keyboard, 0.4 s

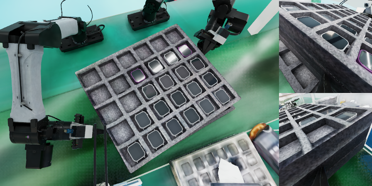R -92 586 106, 96 29 4, -2 20 -98, 0. L 260 586 395, -41 35 -84, -91 -27 33, 0. Camera 690, 4 92 38, 100 -4 0

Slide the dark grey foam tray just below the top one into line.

R> a3 r2 w2 i1 e1 l1 L> a5 r2 w1 j1
